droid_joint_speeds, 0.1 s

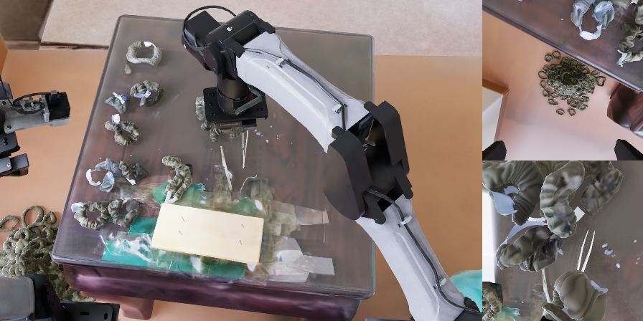R joints 44 143 138 -82 1 33, 353 29 71, 2 2 -100, 18 -98 -1, 17. L joints 14 80 71 -72 2 81, 252 372 159, 13 0 -99, -91 -39 -12, 92. Camera -88 -7 843, 44 3 -90, 5 -100 0

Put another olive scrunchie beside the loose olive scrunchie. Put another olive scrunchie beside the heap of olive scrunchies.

[0.00, 0.06, 0.16, -0.12, 0.00, 0.00, 0.85, 0.00, 0.00, 0.00, 0.00, 0.00, 0.00, 0.00]
